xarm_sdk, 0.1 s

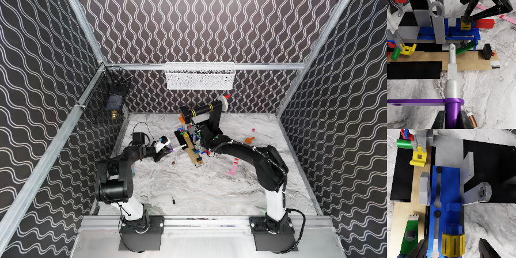R 413 10 110, 62 15 -77, 43 -89 17, 54. L 354 209 106, 38 -76 -53, -90 -43 -2, 16. Camera -125 62 900, 63 0 -78, 0 -100 0
right.set_servo_cartesian([413.2, 9.6, 110.0, 167.4, -37.7, 33.5])
right.set_gripper_position(490)
left.set_servo_cartesian([354.4, 208.6, 106.3, -177.6, -58.1, -66.5])
left.set_gripper_position(142)

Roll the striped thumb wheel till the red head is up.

right.set_servo_cartesian([409.3, 11.4, 103.0, 184.9, -37.4, 24.7])
right.set_gripper_position(492)
left.set_servo_cartesian([354.1, 208.6, 106.1, -177.6, -58.0, -66.5])
left.set_gripper_position(0)
